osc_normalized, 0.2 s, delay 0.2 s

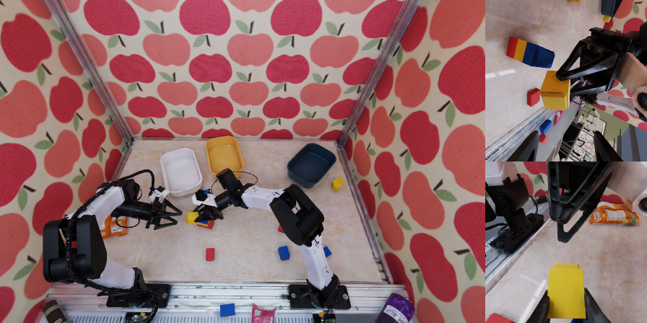R 247 129 113, -38 86 -33, 92 38 -6, 31. L 223 193 153, 1 -89 -46, 22 -45 87, 56. Camera -115 -41 894, 63 0 -78, 0 -100 1

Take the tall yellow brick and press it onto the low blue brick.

[-0.001, 0.003, 0.002, 0.000, 0.000, 0.000, 0.55, 0.011, -0.031, -0.018, -0.001, 0.002, 0.005, -0.19]
